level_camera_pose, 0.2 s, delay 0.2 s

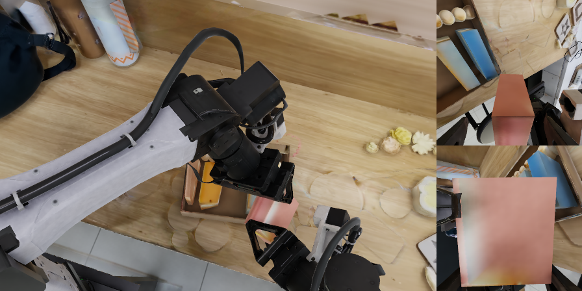R 75 560 64, -51 53 67, 50 82 -28, 77. L 79 535 135, 50 83 -27, 75 -56 -35, 80. Camera 704, 0 93 38, 100 0 0
R519640266449553567550582472077 L520634284550583473575444465080

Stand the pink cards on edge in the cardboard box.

R519640266449553567550582472036 L522636282549582470575443467080
